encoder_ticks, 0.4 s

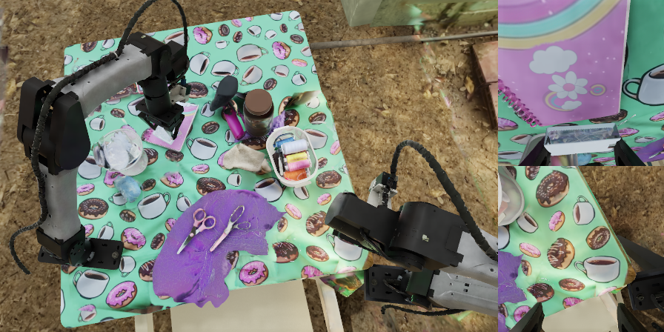R joints 69 67 59 -75 11 86, 100 -228 139, 23 3 -97, -28 -95 -9, 67. L joints -24 127 104 -83 4 -1, 323 241 45, -29 5 -96, -38 -92 7, 57. Camera -17 -24 810, 33 4 -94, 10 -99 -1
2837,2815,2715,1197,2178,3024,67,1775,3497,3226,1107,2099,2042,57

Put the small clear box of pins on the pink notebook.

2837,2815,2715,1197,2178,3024,67,1799,3539,3250,1090,2130,1957,51
